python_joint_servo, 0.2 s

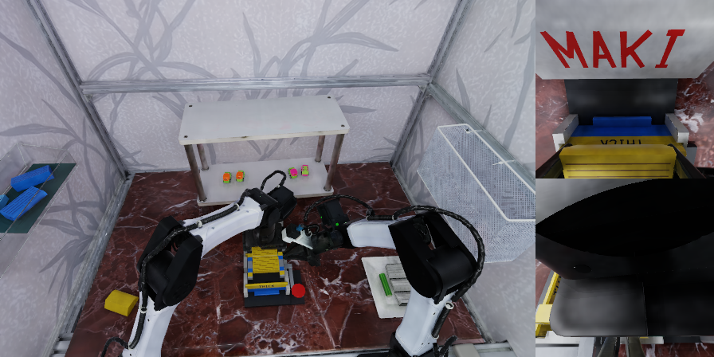R joints 19 104 51 -8 -52 -55, 294 -58 71, 0 84 -54, 100 -1 -3, 4. L joints -44 123 101 -61 -7 -46, 324 9 79, 17 0 -99, 1 -100 0, 76. Camera -116 22 828, 70 -4 -72, -6 -100 0
right.servo_j([0.337, 1.814, 0.885, -0.142, -0.906, -0.966])
right.gripper.move(0.004)
left.servo_j([-0.771, 2.140, 1.761, -1.062, -0.127, -0.798])
left.gripper.move(0.076)

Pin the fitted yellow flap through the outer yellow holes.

right.servo_j([0.342, 1.815, 0.886, -0.115, -0.897, -0.960])
right.gripper.move(0.026)
left.gripper.move(0.065)
